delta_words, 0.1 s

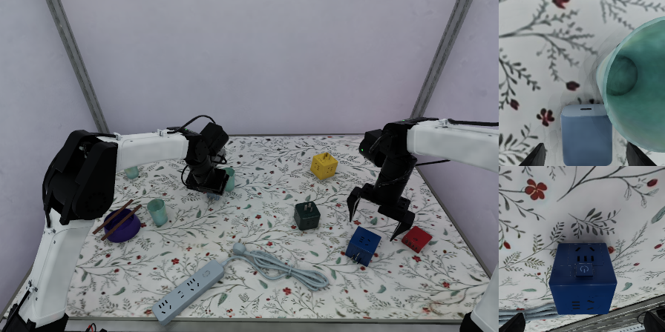R 284 560 421, -15 97 -21, 80 0 -60, 94. L -123 617 602, 9 95 29, 96 0 -28, 64. Camera 650, -1 65 76, 100 2 0

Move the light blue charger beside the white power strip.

R tipaway 0 L right 5 down 16 away 10 tipaway 1 ccw 1 tipright 1 open 1
